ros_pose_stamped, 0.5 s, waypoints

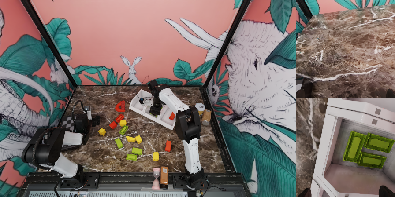R 413 -118 113, 15 6 -99, 96 -25 13, 75. L 386 336 81, 88 21 -42, 14 -97 -20, 91. Camera -118 -61 887, 63 -1 -77, 0 -100 1
right_pose: {position: {x: 0.4128, y: -0.1184, z: 0.1133}, orientation: {x: 0.787, y: 0.611, z: 0.078, w: 0.024}}
right_gripper: {position: 0.0746}
left_pose: {position: {x: 0.3859, y: 0.3364, z: 0.0814}, orientation: {x: -0.841, y: -0.004, z: -0.526, w: 0.123}}
left_gripper: {position: 0.0914}

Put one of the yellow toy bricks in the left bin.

right_pose: {position: {x: 0.2962, y: -0.0468, z: 0.1119}, orientation: {x: 0.563, y: 0.815, z: 0.110, w: -0.084}}
right_gripper: {position: 0.0676}
left_pose: {position: {x: 0.3858, y: 0.3365, z: 0.0814}, orientation: {x: -0.841, y: -0.004, z: -0.526, w: 0.123}}
